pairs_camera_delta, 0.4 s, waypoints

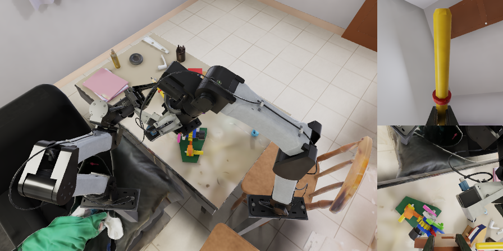R -53 -2 648, -44 32 84, -57 -82 1, 23. L -112 -130 729, 81 -58 2, 2 5 100, 9. Camera 857, -1 -53 -85

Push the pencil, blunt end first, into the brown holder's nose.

R: position x=+0 y=+0 z=+0 rotation rx=+0.0 ry=+0.1 rz=+0.0 grip=-23 | L: position x=+2 y=+9 z=+2 rotation rx=-0.5 ry=-0.2 rz=-0.5 grip=-9
